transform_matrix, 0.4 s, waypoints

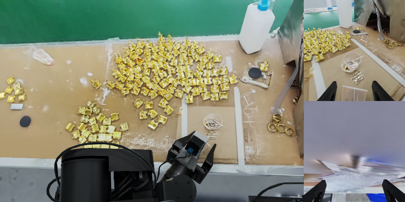R 111 -535 233, 84 -3 -54, 0 -100 5, 95. L 167 -35 37, 80 -52 -29, -55 -84 -2, 58. Camera 1 3 696, 39 14 -91, 5 -99 -13
right matrix: 0.542 0.002 0.840 0.111 0.043 -0.999 -0.026 -0.535 0.839 0.050 -0.542 0.233; gripper: 0.095
left matrix: 0.235 -0.545 0.805 0.167 -0.179 -0.838 -0.516 -0.035 0.955 -0.023 -0.294 0.037; gripper: 0.058

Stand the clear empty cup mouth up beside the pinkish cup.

right matrix: 0.542 0.002 0.841 0.111 0.043 -0.999 -0.025 -0.535 0.840 0.050 -0.541 0.233
left matrix: 0.245 -0.539 0.806 0.167 -0.165 -0.842 -0.514 -0.036 0.955 -0.007 -0.295 0.047; gripper: 0.059
